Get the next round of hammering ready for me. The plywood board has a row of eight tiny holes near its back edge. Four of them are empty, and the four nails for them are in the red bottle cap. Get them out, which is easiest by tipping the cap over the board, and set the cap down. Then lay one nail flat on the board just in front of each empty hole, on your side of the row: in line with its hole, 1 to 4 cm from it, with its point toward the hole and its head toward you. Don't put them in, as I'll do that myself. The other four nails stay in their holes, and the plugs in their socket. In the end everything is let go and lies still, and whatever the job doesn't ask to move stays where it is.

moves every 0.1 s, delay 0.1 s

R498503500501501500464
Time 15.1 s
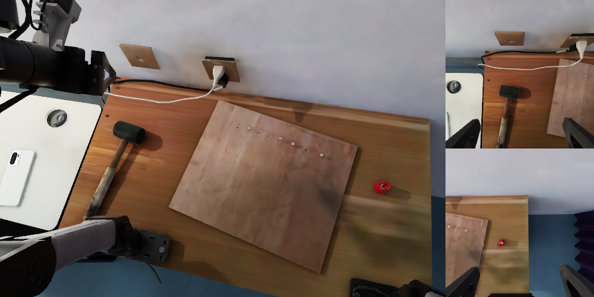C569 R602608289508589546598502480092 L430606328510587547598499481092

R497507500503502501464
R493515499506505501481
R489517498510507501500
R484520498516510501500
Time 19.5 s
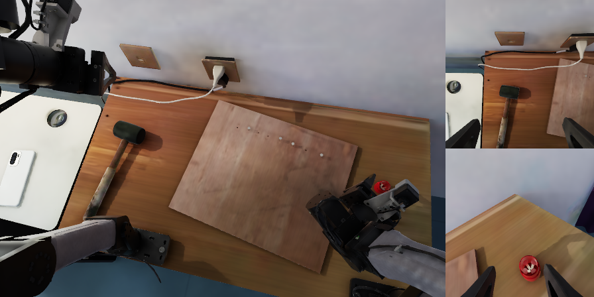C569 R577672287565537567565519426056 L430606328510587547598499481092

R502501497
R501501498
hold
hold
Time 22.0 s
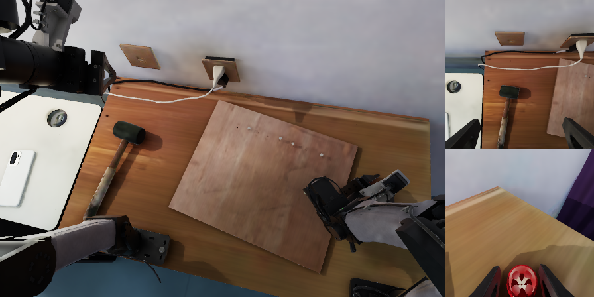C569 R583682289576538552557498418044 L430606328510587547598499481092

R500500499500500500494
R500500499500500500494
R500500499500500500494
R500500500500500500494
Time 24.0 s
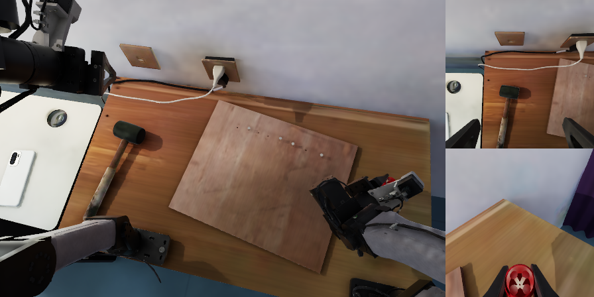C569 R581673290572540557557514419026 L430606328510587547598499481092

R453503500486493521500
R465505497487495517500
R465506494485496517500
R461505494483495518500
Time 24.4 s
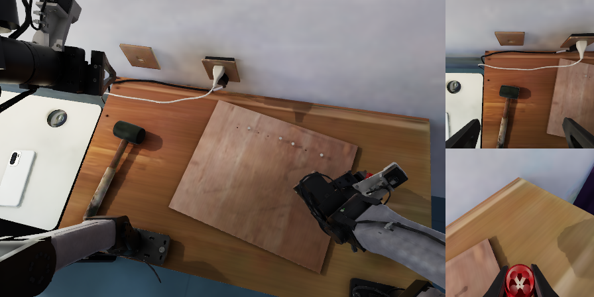C569 R569673291560557556560514421026 L430606328510587547598499481092

R463503496486496517500
R460504496485495518500
R458507493482494518500
R463506494484495515500
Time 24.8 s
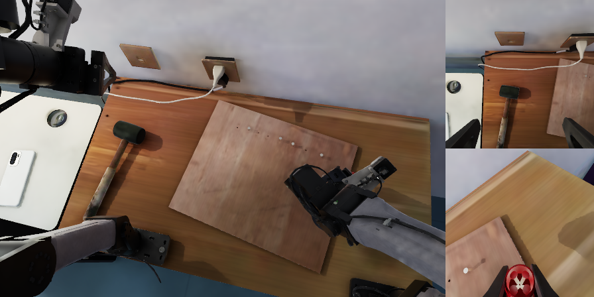C569 R559672292549569553561515423026 L430606328510587547598499481092

R458507494483494516500
R456508492480494517500
R462507492483494514500
R457505492482493516500
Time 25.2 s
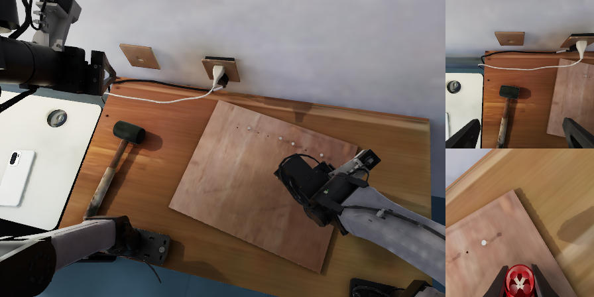C569 R547673293535583544562515423026 L430606328510587547598499481092

R454506490480492516500
R460505491482493514500
R456505492481493516500
R453505489479492517500
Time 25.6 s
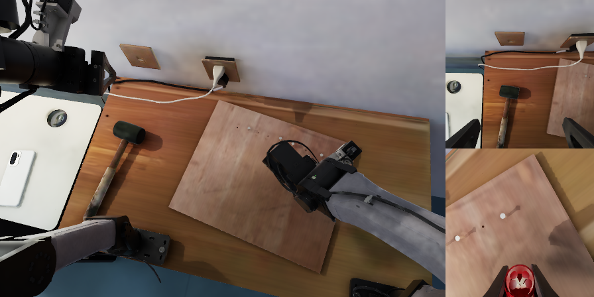C569 R537674293523591535564513425026 L430606328510587547598499481092

R459504490482493514500
R456503490481493516500
R454502488479492517500
R459501490482493515500
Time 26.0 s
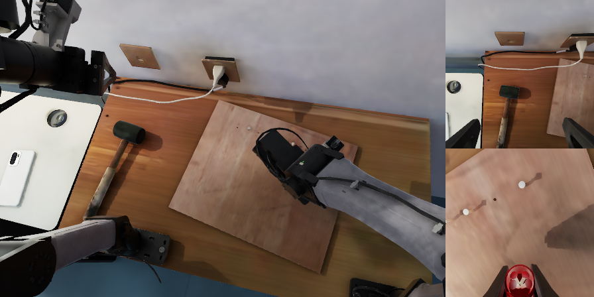C569 R526675293510597522567510426026 L430606328510587547598499481092

R456501490481493516500
R454501487478493517500
R460500489481494515500
R457500488480494516500
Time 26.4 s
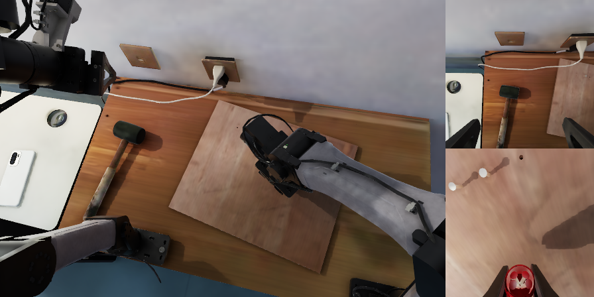C569 R516676294498599510569509428026 L430606328510587547598499481092

R455498486478494517500
R460498489480495515500
R461498488480495515500
R465497484480495514500
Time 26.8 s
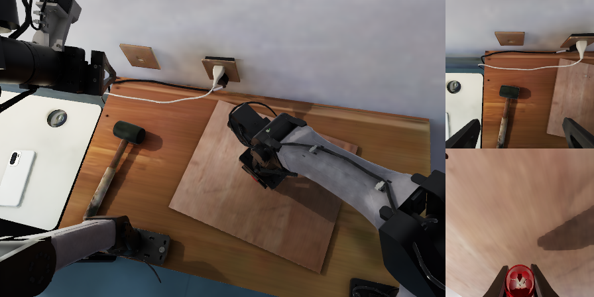C569 R505676295487599497571507430026 L430606328510587547598499481092

R468496486482496513500
R471497486484496512500
R475497486484497510500
R479497487486497509500
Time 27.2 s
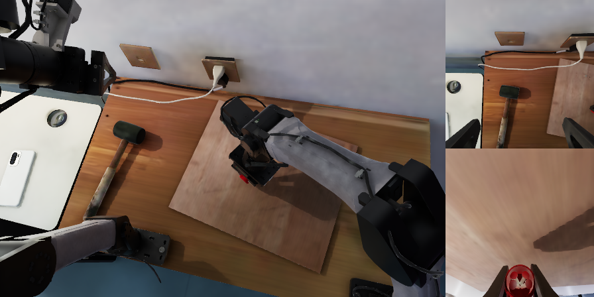C569 R498677294480597486573505432026 L430606328510587547598499481092

R485501488488498507500
R489503487489499505500
R490504489490499504500
R490505490491499504500
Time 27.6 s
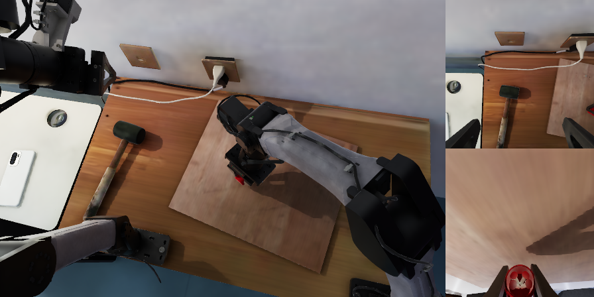C569 R496678293478596480574503433026 L430606328510587547598499481092

R491505491491500504500
R491503491491500504500
R491502491492500504500
R491501492492500504500
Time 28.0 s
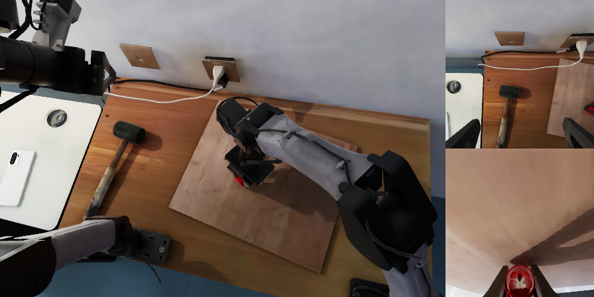C569 R496681293479595478574501433026 L430606328510587547598499481092

R491499492493500504500
R491498492493500505500
R491498491493500505500
R492498491493500505500
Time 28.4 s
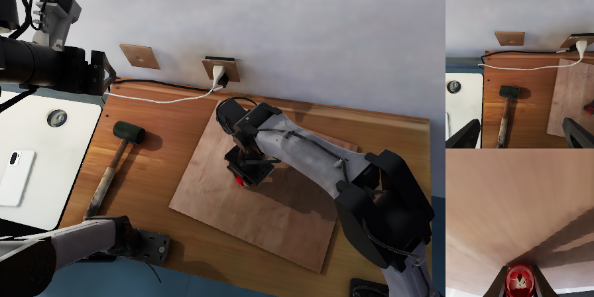C569 R496682293479595478574500433026 L430606328510587547598499481092

R491498491493500505500
R491498491493500505500
R492498492494500504500
R494498494495500503500
R497499495496500502500
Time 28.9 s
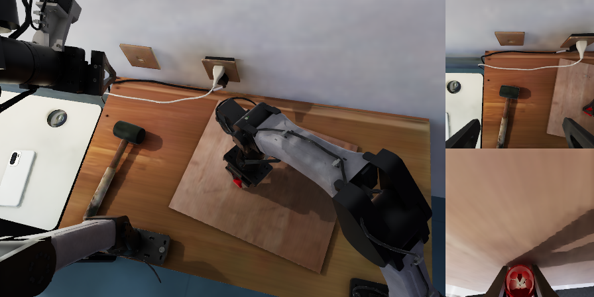C569 R494682292477594474574500432026 L430606328510587547598499481092

R499499497
R500499499
hold
hold
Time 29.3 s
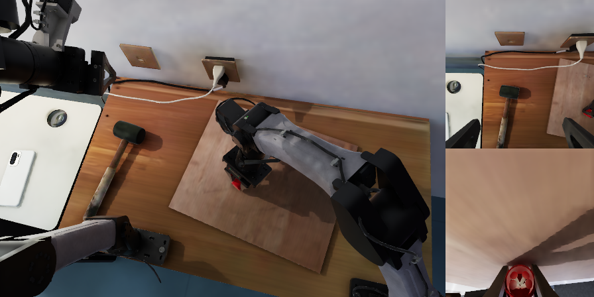C569 R493681291475593471574499432026 L430606328510587547598499481092

hold
hold
hold
R500500501501500499518
R500500500501500499518
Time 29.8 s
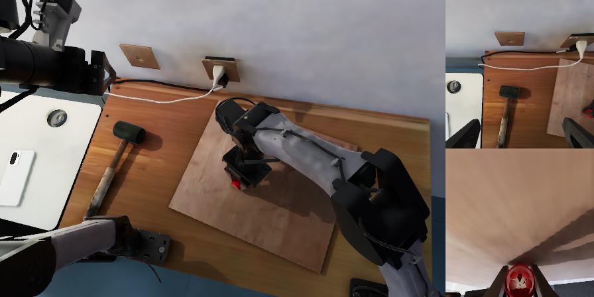C569 R493681291475592471574499433033 L430606328510587547598499481092

R501500500501500499511
hold
hold
hold
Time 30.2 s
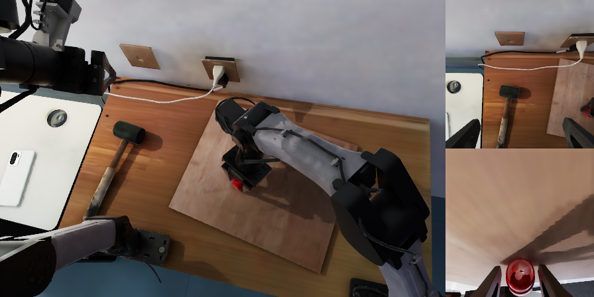C569 R493681291475592471574499433043 L430606328510587547598499481092

R502500501502500498500
R501500501503500497500
R501499500506500494500
R500497500509500492500
